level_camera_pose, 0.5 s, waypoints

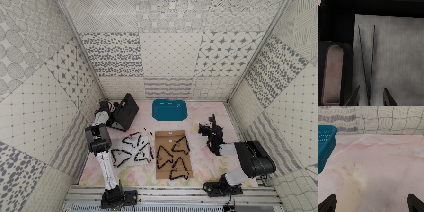R 343 822 513, 1 37 93, 100 0 -2, 93. L -352 870 622, 16 85 51, 96 -3 -26, 31. Camera 915, -1 76 65, 100 1 0
R586705378501537593600500498093 L412718406516585551596497474031

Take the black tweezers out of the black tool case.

L412718412511581557598502478031
